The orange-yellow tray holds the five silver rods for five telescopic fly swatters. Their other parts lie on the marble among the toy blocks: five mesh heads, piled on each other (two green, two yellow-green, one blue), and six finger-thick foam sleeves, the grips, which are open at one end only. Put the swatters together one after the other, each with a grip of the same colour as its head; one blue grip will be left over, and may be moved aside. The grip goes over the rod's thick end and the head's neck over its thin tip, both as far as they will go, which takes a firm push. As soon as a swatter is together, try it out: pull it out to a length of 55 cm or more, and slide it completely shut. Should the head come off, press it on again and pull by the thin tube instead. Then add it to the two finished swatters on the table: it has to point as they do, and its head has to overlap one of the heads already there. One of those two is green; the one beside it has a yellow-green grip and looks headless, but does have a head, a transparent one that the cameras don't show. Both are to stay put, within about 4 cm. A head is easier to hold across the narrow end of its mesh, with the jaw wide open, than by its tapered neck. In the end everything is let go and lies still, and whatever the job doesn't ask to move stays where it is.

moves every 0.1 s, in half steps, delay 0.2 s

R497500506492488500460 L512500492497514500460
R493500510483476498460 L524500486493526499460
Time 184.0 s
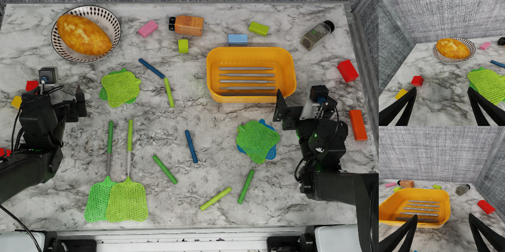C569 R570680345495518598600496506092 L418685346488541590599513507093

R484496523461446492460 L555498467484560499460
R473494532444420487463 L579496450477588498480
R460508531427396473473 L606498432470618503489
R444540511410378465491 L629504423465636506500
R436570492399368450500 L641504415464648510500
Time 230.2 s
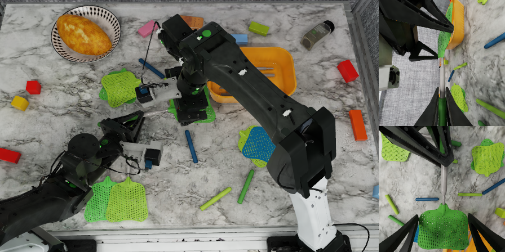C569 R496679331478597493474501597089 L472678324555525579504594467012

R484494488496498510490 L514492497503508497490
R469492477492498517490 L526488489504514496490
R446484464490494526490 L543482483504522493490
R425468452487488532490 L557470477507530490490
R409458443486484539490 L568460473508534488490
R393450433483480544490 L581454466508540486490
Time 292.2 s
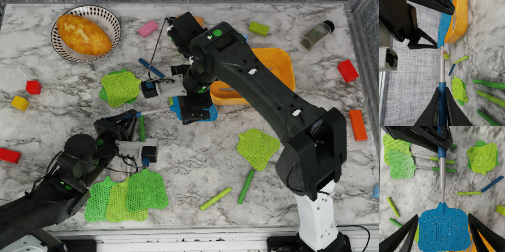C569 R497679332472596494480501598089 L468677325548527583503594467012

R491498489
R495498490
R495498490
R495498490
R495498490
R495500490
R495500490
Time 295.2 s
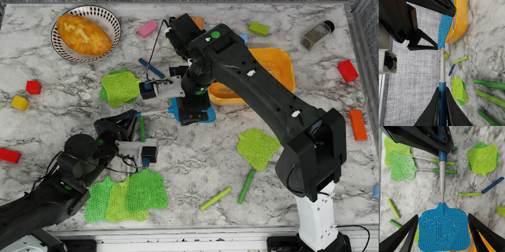C569 R496679331471595493480501598089 L468677325548527583503594467012

R468490479495494514490 L526494489500514497490
R448482465492488523490 L545488481500524494490
R425474452488484530490 L560482477501530493490
R406468446484482537490 L573476472503536491490
R390462436483478544490 L584472469502540489490
R383458438483478547490 L581470469502540489490
R379456439485478549490 L580468470502540489490
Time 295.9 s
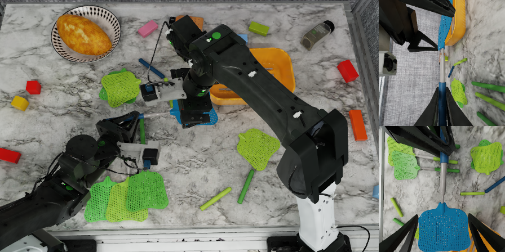C569 R498679329473596490480504598089 L470677323551528581502594466012

R375456441485478552490 L577466470504540487490
R373454442486476553490 L575466472504540487490
R375456447488478551490 L573466475504538487490
R378456449488478551490 L570466475504536487490
R403468470494484541490 L548474490503522491490
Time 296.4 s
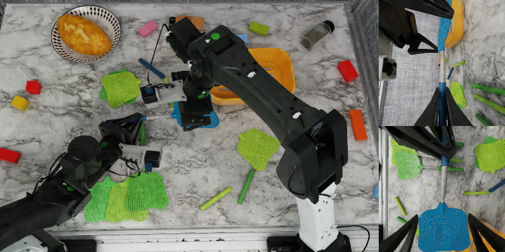C569 R498679327474596489481506598089 L471677323553528580502594466012

R429478491501488531490 L526482502503510494490
R454488509506494520490 L502490513503496497490
R481498526512500508490 L480498522501484501490
R480498525512498508490 L482498519501486501490
R482498519507498507490 L488498516500490500490
R484498515506498505490 L495500512
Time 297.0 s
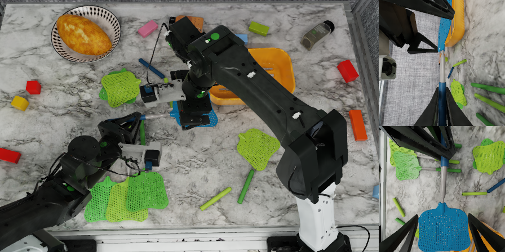C569 R497679329472596491481504598089 L470677324550528582502594467012

R485498513506498505490 L496500510
R485498513506498505490 L496500510
R486498512504498504490 L496500510
R488500510504498504490 L497500509
R489500509 L499500507
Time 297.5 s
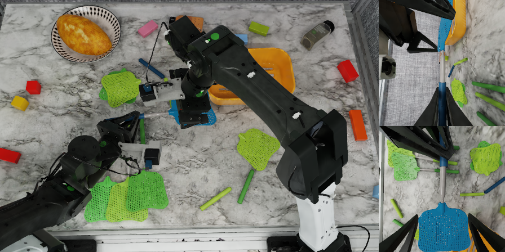C569 R496679329472596493480502598089 L470677324549528583503594467012

R489500506 L500500506
R490500505 L502500504
R492500503
R490500502
R490500502
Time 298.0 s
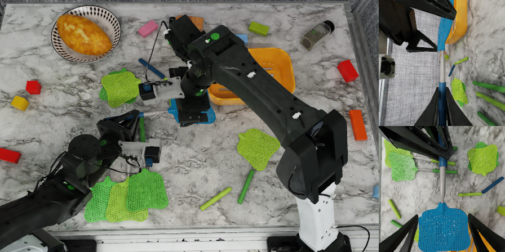C569 R496678330471596494481500598089 L469677325548528583503594467012

R492500500
R492502500
R492502500
R492502500
R493502499
R493502499
R493504499
R499504504499488501490 L497504500
R506506511499476499490 L493506502499500501490
R532510519498472496490 L473508500497496503490
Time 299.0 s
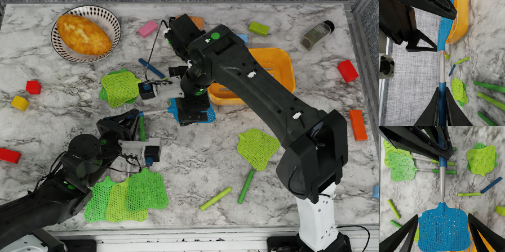C569 R496678331471595495480499598089 L469676325547527584504594467012

R557520520495474490490 L456518492496494504490
R586526517494482489490 L440522482495496506490
R612530517494490480490 L423528477493496507490
R642540520495496473490 L407534474490496510490
R665536525496500469490 L406532472493496510490
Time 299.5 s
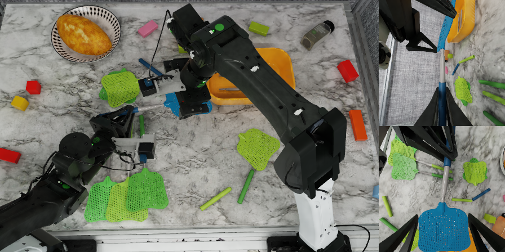C569 R494675334462592492466494594089 L464674325548524585507595469012

R676528525500500467490 L404524471496496507490
R679524524499502466490 L407522471496496507490
R683528520497502465490 L411526469495498506490
R683532517496502463490 L415530468492498506490
R679534513494504462490 L422534466490498505490
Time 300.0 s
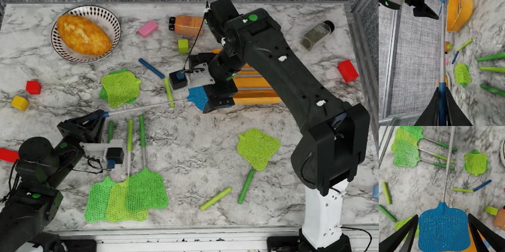C569 R510675339459591491464493593089 L446673323546524586506595471012

R674534509494504462490 L428534466490500502490
R662530505494504462490 L439536468489500500490
R653530503494504462490 L448538471487500499490
R627528495493508463490 L472536474487500499490
R604526493493510466490 L489532479489502500490
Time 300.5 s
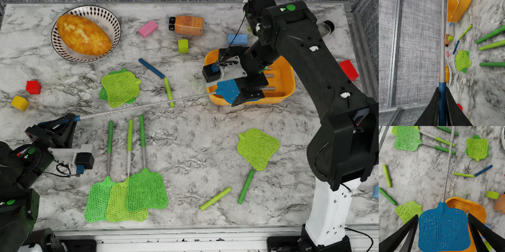C569 R526675342459591491464493593089 L432673320545524586505596471012

R574524484493524469490 L513530483490506499490
R550518481493536475490 L528528485491508497490
R550516487496534475490 L526526486491506497490
R550514502498528476490 L518526487490502496490
R543516507499520480490 L512528487490502496490
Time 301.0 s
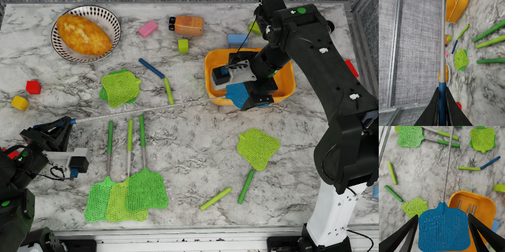C569 R531676339462592491471498596089 L432673319547524585503596471012

R541518508498514482490 L511530485490502496490
R541518506499512480490 L512530484488504495490
R541516506499512480490 L512530484488504495490
R541516506499510483490 L509530484488502495490
R539512508502508483490 L508526486490502496490
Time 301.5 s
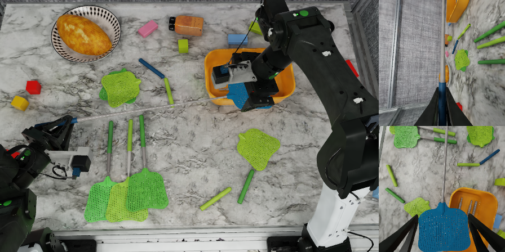C569 R531677339463592491476499597089 L432673319546524585503596471012

R531508507502504486490 L505518488491502497490
R529506510504504487490 L503512494
R526504510505502488490 L501510496
R523502510505502491490 L503506497
R520502511504502493490 L503504497
